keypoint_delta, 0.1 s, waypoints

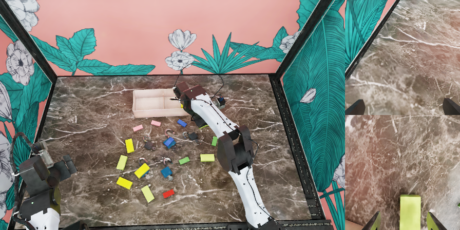R 151 878 483, 43 88 20, 38 2 -93, 54. L -416 782 244, -33 67 67, 90 0 43, 91. Camera 920, 0 87 49, 100 0 0

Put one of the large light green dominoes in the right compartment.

R502503497502501499506497491 L499501499501499500501499501
